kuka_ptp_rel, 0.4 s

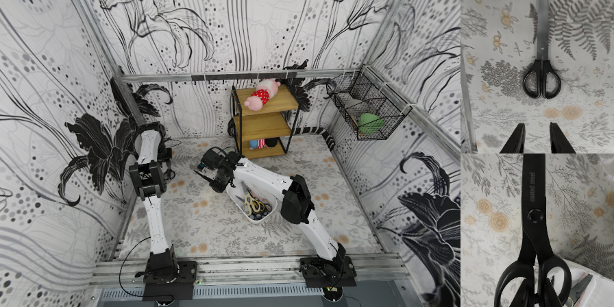R joints 54 134 128 -67 3 -5, 316 116 129, 22 22 -95, 85 -53 8, 16. L joints 10 143 140 -88 -5 -2, 464 404 102, -1 10 -100, 20 -97 -10, 24. Camera -128 55 874, 65 0 -76, -2 -100 -3

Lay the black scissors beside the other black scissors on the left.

R: PTP_REL {A1 2.08, A2 11.31, A3 12.54, A4 1.24, A5 3.83, A6 -5.33}
R: GRIP(0.0)
L: GRIP(23.3)
